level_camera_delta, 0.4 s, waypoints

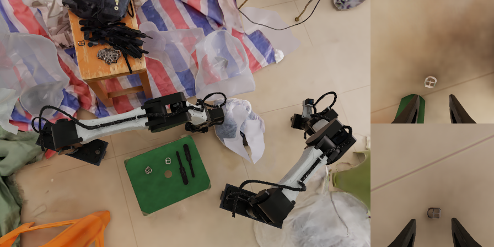R 662 1194 272, 7 92 39, 99 -1 -15, 46. L 153 1192 226, 2 100 0, 99 -2 -13, 39. Camera 1239, 9 98 20, 100 -9 0

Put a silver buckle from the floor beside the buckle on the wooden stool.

R504512499502511503501 L493514491499513505501
